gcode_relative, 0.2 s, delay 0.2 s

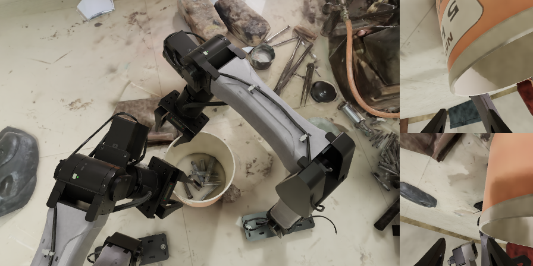R 245 44 229, -23 56 -80, -75 -63 -22, 51. L 110 35 235, -16 -60 -79, 78 -57 27, 50. Camera 41 11 787, 33 -7 -94, -20 -98 0

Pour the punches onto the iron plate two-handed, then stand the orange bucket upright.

T1 G91 G1 X0.4 Y0.0 Z-0.3 A0.2 B-0.1 C0.0 S49.6
T2 G91 G1 X0.4 Y0.1 Z-0.3 A0.3 B-0.2 C0.2 S49.5
